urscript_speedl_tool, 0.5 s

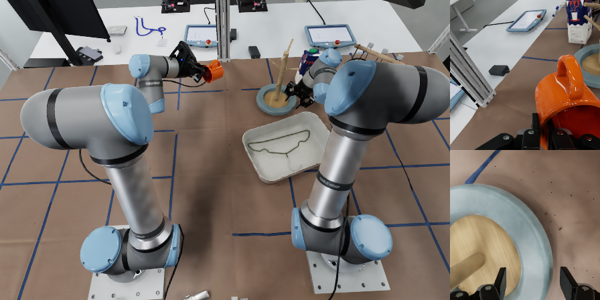R 306 897 786, -23 96 15, 78 28 -56, 59. L -99 705 813, 61 54 58, 52 28 -81, 10. Camera 940, -2 86 51, 100 2 0

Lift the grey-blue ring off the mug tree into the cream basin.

speedl(in_tool([-0.001, 0.004, 0.013, 0.00, 0.00, 0.00]), a=5) # right
rq_move(85) # right
speedl(in_tool([0.000, 0.000, 0.000, 0.00, 0.00, 0.00]), a=5) # left
rq_move(254) # left
